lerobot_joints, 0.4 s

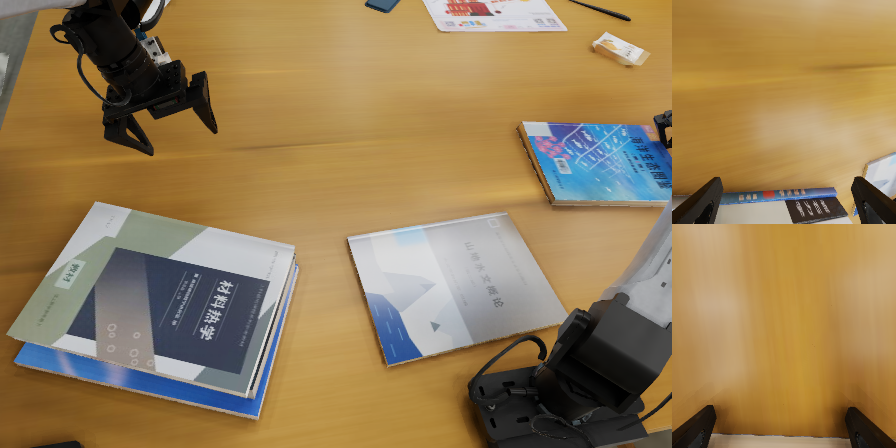R joints -47 150 131 -57 15 48, 351 -745 15, -2 -35 -94, -99 12 -2, 95. L joints -20 124 105 -64 19 -21, 404 109 95, 0 -34 -94, 1 -94 34, 95. Camera -112 28 567, 58 -18 -80, -18 -98 9
{"right_j1.pos": -46.7, "right_j2.pos": 150.2, "right_j3.pos": 131.4, "right_j4.pos": -57.3, "right_j5.pos": 15.1, "right_j6.pos": 48.0, "right_grip.pos": 100, "left_j1.pos": -19.5, "left_j2.pos": 124.5, "left_j3.pos": 104.8, "left_j4.pos": -63.9, "left_j5.pos": 18.8, "left_j6.pos": -21.3, "left_grip.pos": 100}

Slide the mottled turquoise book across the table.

{"right_j1.pos": -44.6, "right_j2.pos": 149.3, "right_j3.pos": 130.3, "right_j4.pos": -64.1, "right_j5.pos": 10.5, "right_j6.pos": 50.4, "right_grip.pos": 100, "left_j1.pos": -19.5, "left_j2.pos": 124.5, "left_j3.pos": 104.8, "left_j4.pos": -63.9, "left_j5.pos": 18.8, "left_j6.pos": -21.3, "left_grip.pos": 100}
